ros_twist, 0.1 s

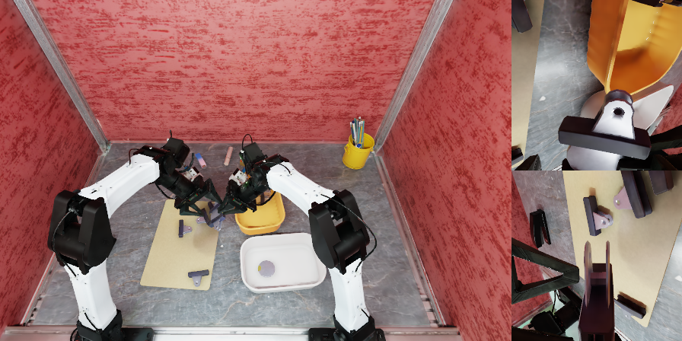R 327 32 146, -17 71 -68, -6 -70 -72, 7. L 340 75 144, -11 -63 -77, 25 -77 59, 69. Camera -128 -62 888, 63 0 -77, 0 -100 0

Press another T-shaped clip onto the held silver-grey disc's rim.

right_twist: {linear: {x: 0.027, y: -0.043, z: 0.006}, angular: {x: -0.16, y: -0.57, z: 0.37}}
right_gripper: {position: 0.000}
left_twist: {linear: {x: -0.001, y: 0.105, z: -0.027}, angular: {x: 0.47, y: -0.45, z: -0.77}}
left_gripper: {position: 0.079}
